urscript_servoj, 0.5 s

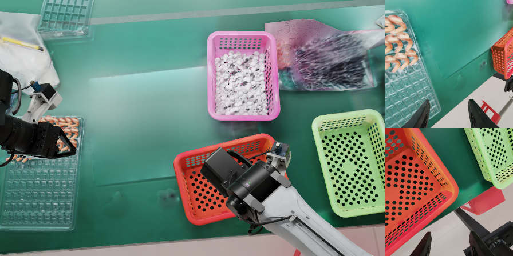R joints 43 92 71 -76 21 63, 226 -185 129, 16 -34 -93, -35 -90 27, 49. L joints 4 106 82 -69 32 14, 335 243 117, 0 -53 -85, -17 -84 52, 50. Camera 52 -31 1037, 34 1 -94, 2 -100 0
servoj([0.7481, 1.6049, 1.2436, -1.3335, 0.3670, 1.1007]) # right
rq_move(122) # right
servoj([0.0640, 1.8432, 1.4260, -1.1984, 0.5566, 0.2517]) # left
rq_move(121) # left

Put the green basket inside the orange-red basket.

servoj([-0.0173, 1.2001, 0.8950, -1.0684, 0.0581, 1.0444]) # right
rq_move(119) # right
servoj([0.0640, 1.8432, 1.4260, -1.1984, 0.5578, 0.2517]) # left
rq_move(120) # left
